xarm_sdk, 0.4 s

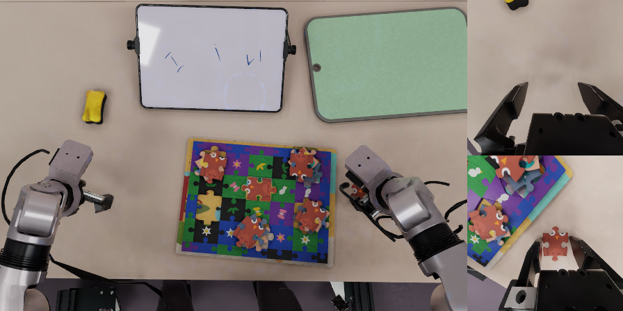R 284 -244 12, 22 18 -96, 65 -76 0, 44. L 291 275 47, 26 -10 -96, -35 -94 0, 86. Camera 151 -1 859, 24 0 -97, -2 -100 -1
right.set_servo_cartesian([284.4, -243.6, 12.4, 179.9, -16.4, 40.3])
right.set_gripper_position(434)
left.set_servo_cartesian([291.3, 275.0, 46.7, 179.8, -16.2, -20.4])
left.set_gripper_position(850)

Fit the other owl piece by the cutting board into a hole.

right.set_servo_cartesian([283.6, -236.7, 34.8, 179.9, -16.6, 43.6])
right.set_gripper_position(373)
left.set_servo_cartesian([291.2, 275.0, 46.5, 179.8, -16.2, -20.4])
